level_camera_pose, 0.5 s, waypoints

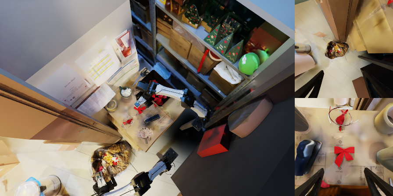R -44 1258 309, -34 87 -36, -72 0 69, 92. L -288 1231 -230, -19 87 46, 92 -1 40, 95. Camera 1351, 0 96 27, 100 0 0
R489814327466587464428500569092 L428808192481587546592499540095

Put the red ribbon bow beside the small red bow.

R486817326466586463428501569095
